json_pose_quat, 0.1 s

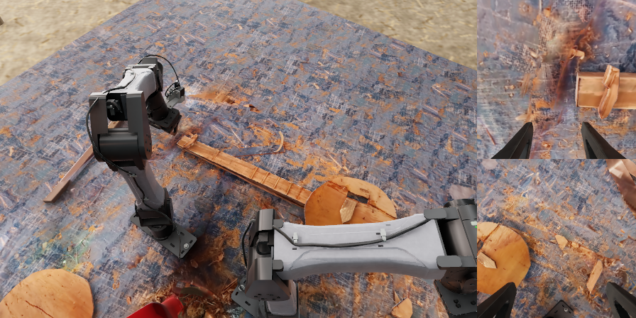R 162 -407 292, 32 -30 -90, -72 -70 -2, 92. L 236 364 88, 16 5 -99, 14 -99 -3, 52. Camera -156 -194 844, 46 33 -82, 58 -81 0
{"right": {"position": [0.162, -0.407, 0.292], "rotation": [0.077, 0.897, -0.381, 0.211], "gripper": 0.092}, "left": {"position": [0.236, 0.364, 0.088], "rotation": [0.020, -0.994, -0.069, -0.082], "gripper": 0.052}}

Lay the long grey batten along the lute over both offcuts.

{"right": {"rotation": [0.076, 0.897, -0.381, 0.211]}, "left": {"position": [0.223, 0.388, 0.092], "rotation": [0.007, -0.994, -0.068, -0.084]}}
